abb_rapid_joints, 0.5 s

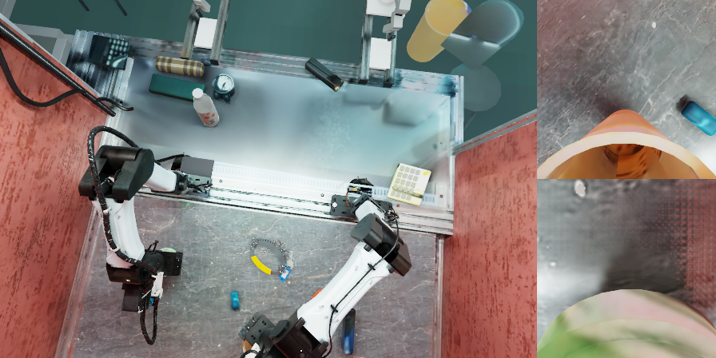R joints 3 90 51 -51 -1 -2, 247 -295 36, 0 -1 -100, 8 -100 1, 83. L joints -36 113 108 -59 1 1, 389 27 182, 34 -25 -90, -59 -81 0, 78. Camera 123 11 949, -19 -3 -98, -14 99 0
T_ROB_R: MoveAbsJ [3.5,90.0,50.7,-51.4,-0.8,-1.9], vmax, fine, tool0;
T_ROB_R: g_MoveTo 83.3;
T_ROB_L: MoveAbsJ [-35.6,112.8,107.9,-59.2,0.7,0.8], vmax, fine, tool0;
T_ROB_L: g_MoveTo 77.9;

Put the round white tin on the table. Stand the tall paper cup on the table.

T_ROB_R: MoveAbsJ [3.4,93.1,47.6,-45.2,-1.3,-2.0], vmax, fine, tool0;
T_ROB_R: g_MoveTo 72.8;
T_ROB_L: MoveAbsJ [-35.7,113.3,101.5,-52.8,0.7,1.7], vmax, fine, tool0;
T_ROB_L: g_MoveTo 76.4;
